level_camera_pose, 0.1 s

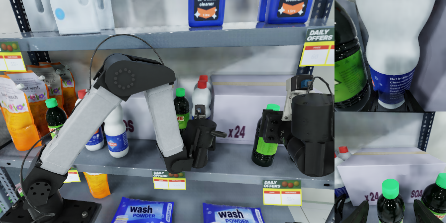R 268 222 422, 21 5 98, 98 -1 -21, 64. L 102 355 584, 20 11 97, 98 -2 -20, 38. Camera 410, -2 43 90, 100 4 0
R567556355521505598598499479064 L526589396520511597598498480038

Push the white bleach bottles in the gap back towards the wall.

L527591401521512597598501479037
